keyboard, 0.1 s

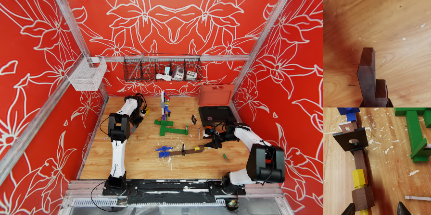R 270 781 378, -73 68 9, 13 2 99, 48. L -207 839 539, -13 98 -17, 86 2 -51, 22. Camera 881, -1 76 65, 100 1 0

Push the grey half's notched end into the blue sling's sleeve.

R> x1 L> f1 x22
